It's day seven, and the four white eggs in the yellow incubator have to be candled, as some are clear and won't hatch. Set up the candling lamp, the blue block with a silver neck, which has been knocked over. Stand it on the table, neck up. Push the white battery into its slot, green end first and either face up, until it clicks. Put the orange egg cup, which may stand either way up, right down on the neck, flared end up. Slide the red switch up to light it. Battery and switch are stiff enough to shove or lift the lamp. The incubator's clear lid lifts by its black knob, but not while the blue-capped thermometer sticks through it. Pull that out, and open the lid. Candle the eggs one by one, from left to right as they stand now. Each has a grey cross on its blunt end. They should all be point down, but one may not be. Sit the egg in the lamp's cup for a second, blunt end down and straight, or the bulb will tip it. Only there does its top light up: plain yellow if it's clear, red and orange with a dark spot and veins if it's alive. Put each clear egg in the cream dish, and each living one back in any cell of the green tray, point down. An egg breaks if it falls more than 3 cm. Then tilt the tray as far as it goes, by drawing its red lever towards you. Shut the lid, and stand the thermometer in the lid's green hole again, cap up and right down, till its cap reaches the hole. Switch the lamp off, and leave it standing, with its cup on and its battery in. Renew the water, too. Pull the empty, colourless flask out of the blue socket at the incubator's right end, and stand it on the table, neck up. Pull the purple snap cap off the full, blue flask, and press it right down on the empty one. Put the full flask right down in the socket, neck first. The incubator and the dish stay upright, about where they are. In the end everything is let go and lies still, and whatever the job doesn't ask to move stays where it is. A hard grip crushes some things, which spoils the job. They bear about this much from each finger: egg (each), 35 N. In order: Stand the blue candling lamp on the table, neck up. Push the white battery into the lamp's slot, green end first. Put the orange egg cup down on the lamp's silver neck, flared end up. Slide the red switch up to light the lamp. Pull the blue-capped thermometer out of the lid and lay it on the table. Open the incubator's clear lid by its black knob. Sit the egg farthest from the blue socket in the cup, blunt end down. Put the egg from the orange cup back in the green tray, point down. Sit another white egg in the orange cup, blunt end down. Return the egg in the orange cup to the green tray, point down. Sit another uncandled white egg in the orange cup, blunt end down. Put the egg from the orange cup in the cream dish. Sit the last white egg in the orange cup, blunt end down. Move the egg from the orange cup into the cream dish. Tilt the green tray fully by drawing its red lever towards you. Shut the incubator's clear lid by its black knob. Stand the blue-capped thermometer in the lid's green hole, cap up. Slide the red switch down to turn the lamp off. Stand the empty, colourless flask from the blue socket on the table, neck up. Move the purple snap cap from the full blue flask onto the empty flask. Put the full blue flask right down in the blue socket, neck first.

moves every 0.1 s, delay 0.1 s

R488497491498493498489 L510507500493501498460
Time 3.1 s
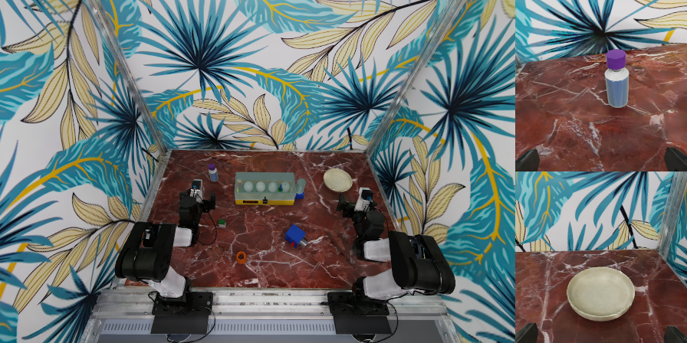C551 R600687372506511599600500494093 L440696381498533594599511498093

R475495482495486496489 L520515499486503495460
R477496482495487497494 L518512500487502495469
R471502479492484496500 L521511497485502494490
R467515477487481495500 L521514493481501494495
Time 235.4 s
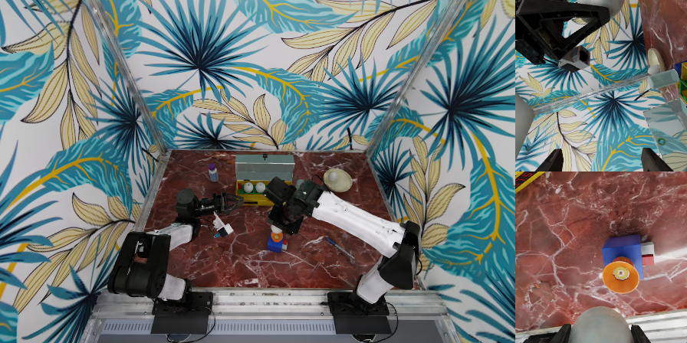C551 R519678330487598517589519458044 L489666350597497522496595531058

R509505507521510476500 L500493498503502500500
R510504507521510476500 L499495499
R511504508519509479500 L499498500
R513504509516508483500 L499498501
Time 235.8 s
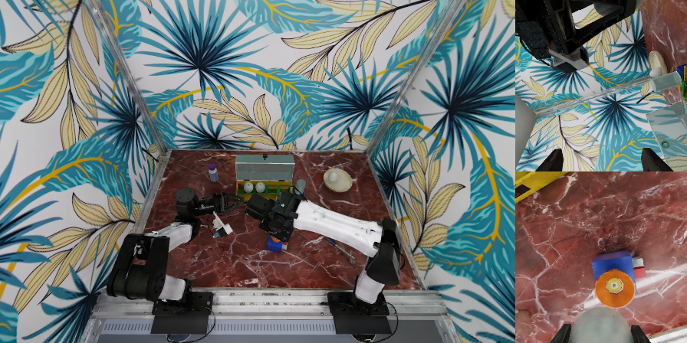C551 R517682328508595530589507456044 L489665349598497520496594533058

R514502509514506487500
R513500508512505489500
R511501506511504489500
R511504505510503489500
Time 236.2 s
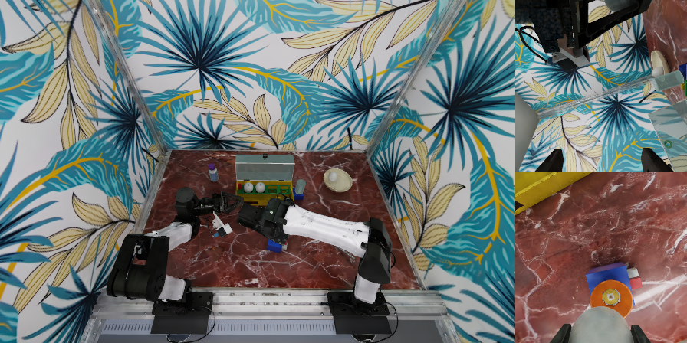C551 R518684329516592537588504453044 L489664349598497520496594534058

R510504505510503489500
R511500505509503491500
R512498505507502492500 L500502501
R512496505506502493500 L500502501
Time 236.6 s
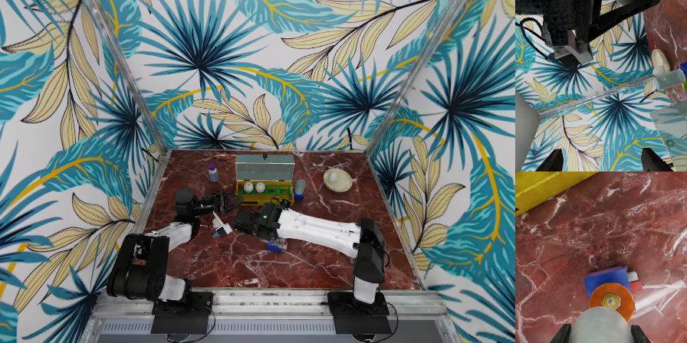C551 R518686329520590540587502452044 L489664349598496520496594535058

R512496505506501493500 L500502501
R511496505506501494500
R511496505505501494500
R510497504505501494500
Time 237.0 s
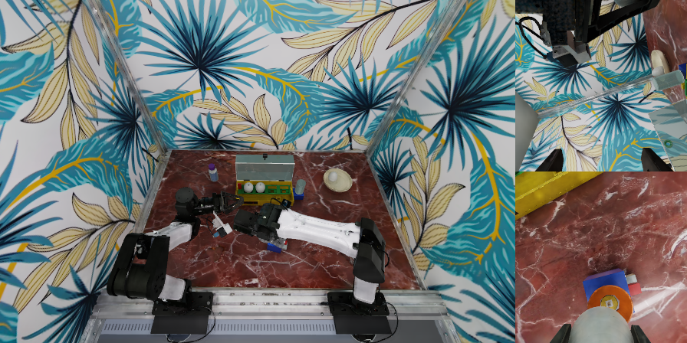C551 R519686330522589541587501451044 L489664349598497520496594534058

R508498502503500495500
R505499501502500497500
R502500500
hold
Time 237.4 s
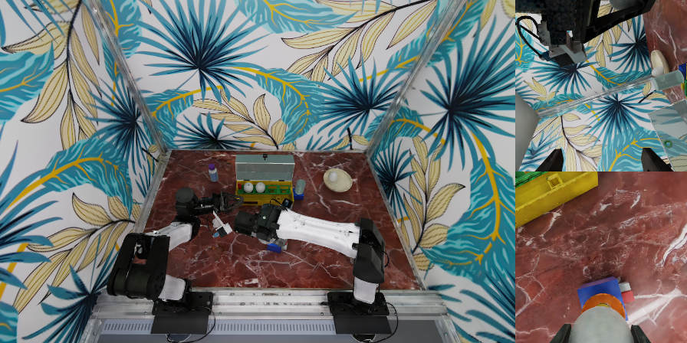C551 R521685330525586544587500451044 L489664349598497520496594534058

hold
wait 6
R500504500
R500508500
R499511500
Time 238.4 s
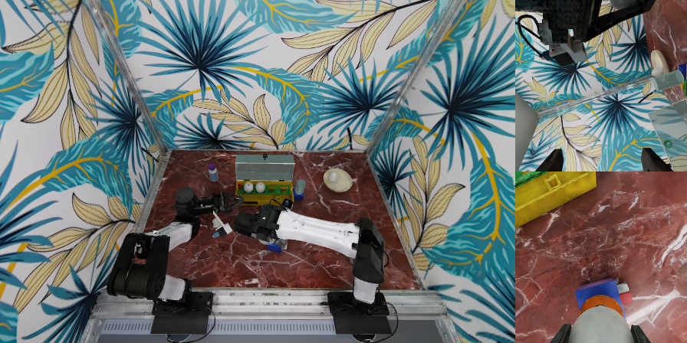C551 R522686330527586543587498451044 L489664349598497520496594534058

R497511501
R495511502
R495510502
R494508502501500503500
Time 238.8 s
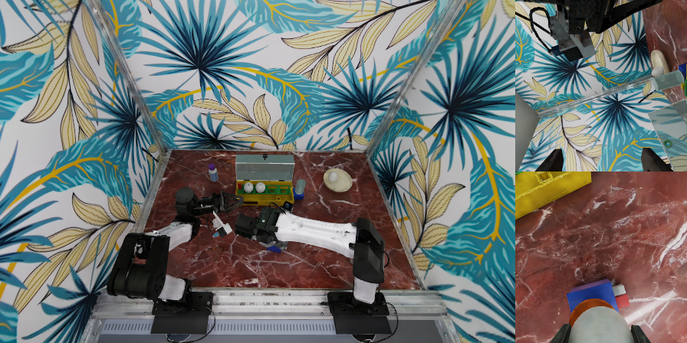C551 R522689329528586543587497451044 L489664349598497520496594534058

R495507503
R496508503
R497508503
R496505503
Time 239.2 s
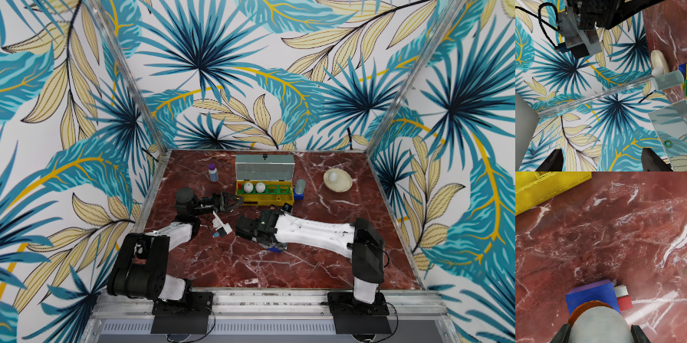C551 R522692329527586543587497451044 L489664349598497520496594534058

R496502504
R497501503
R497501503
R497501503
R497500503
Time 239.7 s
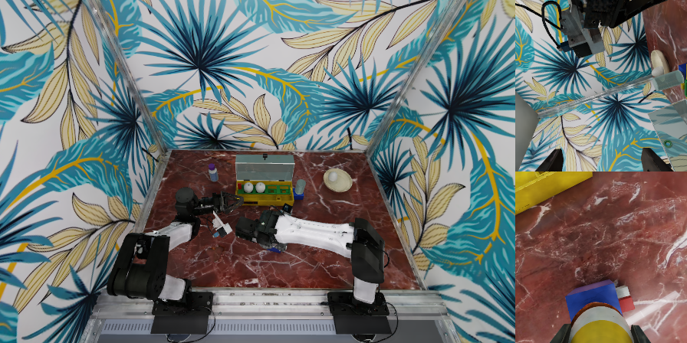C551 R522693330527586544587498451044 L489664349598497520496594534058

R497500502
R498500502
hold
hold
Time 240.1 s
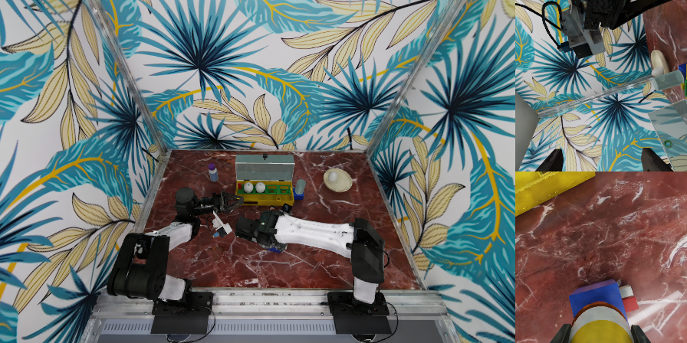C551 R521693330526586544587500451044 L489664349598497520496594534058

hold
hold
hold
R500500499499500500514
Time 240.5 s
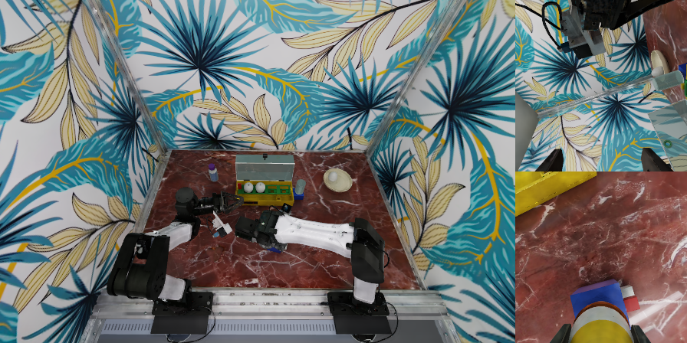C551 R521693330525586544587499451044 L489664349598497520496594534058

R500500499499501500512
R500500499499501500507
hold
hold
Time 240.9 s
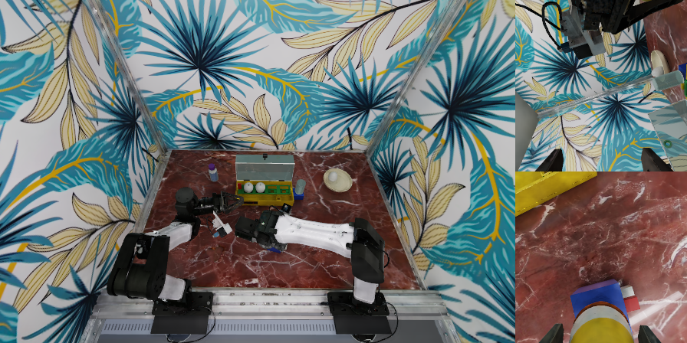C551 R521693330525586544587499451056 L489664349598497520496594534058

hold
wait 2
R500499500500500500500
R500499501
hold
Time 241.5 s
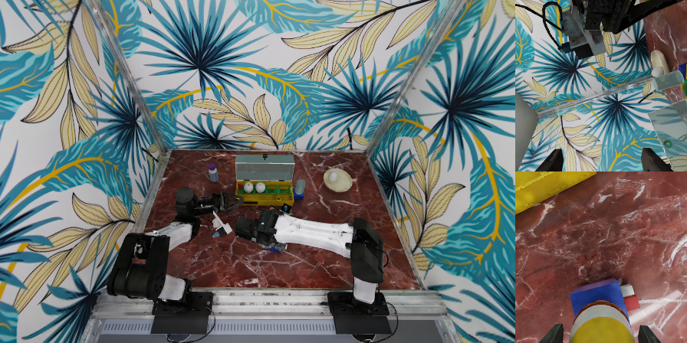C551 R521693330526586544587499451056 L489664349598497520496594534058

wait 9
R500499500501500500495
R500499500501500500495
R500499500501500500494
R500499501501500500494
R501499501501500500494
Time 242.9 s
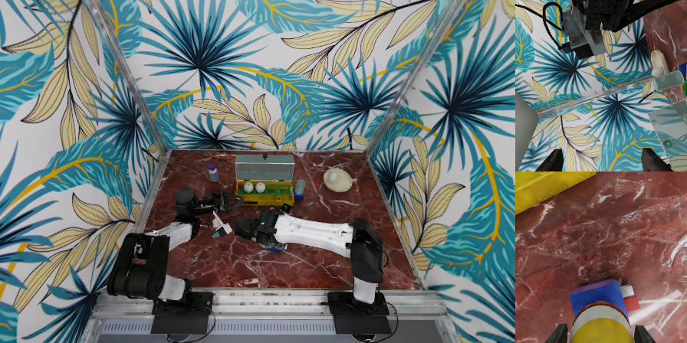C551 R521693330526586544587499451047 L489664349598497520496594534058

R500499501501500500494
R500499501501500500494
R500499501501500500494
R501499501501500500495
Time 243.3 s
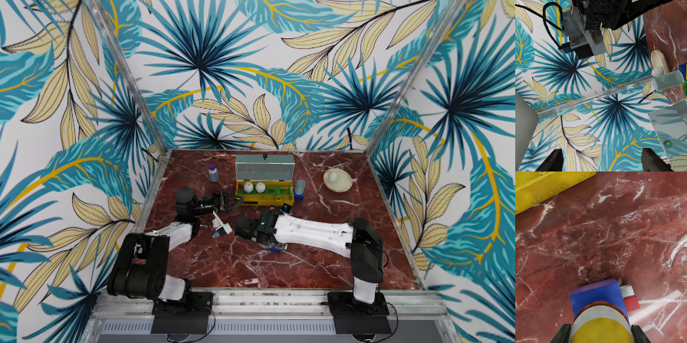C551 R521693330526586544587499451044 L489664349598497520496594534058

R501499501501500500495
R501500501501500500507
hold
hold
